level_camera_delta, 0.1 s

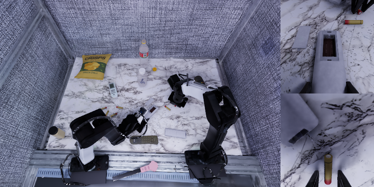R 208 867 430, 5 100 7, 85 0 -53, 26. L 4 870 342, 60 51 62, 72 0 -70, 44. Camera 882, -2 86 51, 100 3 0

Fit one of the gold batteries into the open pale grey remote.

R500500500500500500496 L500500500500500500476
